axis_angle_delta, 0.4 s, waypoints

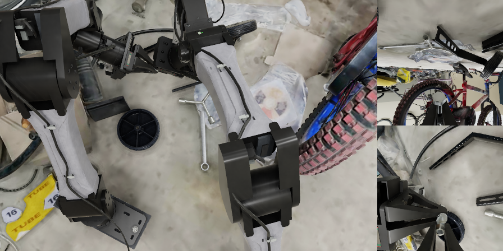R 359 222 164, -1 56 -83, 33 -78 -53, 12. L 352 246 130, 24 -81 -54, 96 29 -2, 7. Camera 90 17 851, 23 11 -97, 45 -89 0

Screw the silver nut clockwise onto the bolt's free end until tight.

right position: -0.1 0.2 0.0; rotation: -0.89 -0.28 -0.36 0.2; gripper: 0.0
left position: 0.2 0.0 0.7; rotation: 0.80 -0.15 0.58 0.5; gripper: 0.0
